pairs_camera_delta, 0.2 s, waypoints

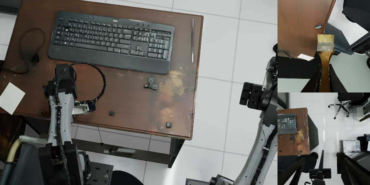R 353 6 1211, 8 -15 98, 98 19 -5, 93. L -274 84 1405, -34 39 86, 23 92 -32, 20. Camera 1467, 0 -30 -95

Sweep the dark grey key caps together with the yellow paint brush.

R: position x=+0 y=+0 z=+0 | L: position x=+0 y=-9 z=+2 rotation rx=+1.6 ry=+0.1 rz=-0.3 grip=-20
